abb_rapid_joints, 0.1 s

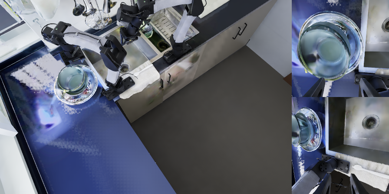R joints 68 74 74 -58 1 68, 117 73 221, 19 49 -85, 5 -87 -49, 34. L joints 33 71 75 -83 -2 37, 178 358 210, 12 14 -98, -6 -99 -15, 59. Camera -511 305 1006, 34 -16 -93, -57 -82 -6
T_ROB_R: MoveAbsJ [68.1,74.3,74.5,-57.7,0.5,68.1], vmax, fine, tool0;
T_ROB_R: g_MoveTo 34.2;
T_ROB_L: MoveAbsJ [32.6,70.6,75.2,-83.3,-2.2,37.2], vmax, fine, tool0;
T_ROB_L: g_MoveTo 59.3;

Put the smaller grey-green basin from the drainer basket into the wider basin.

T_ROB_R: g_MoveTo 35.1;
T_ROB_L: MoveAbsJ [32.8,70.8,75.5,-83.8,-2.0,37.4], vmax, fine, tool0;
T_ROB_L: g_MoveTo 59.8;
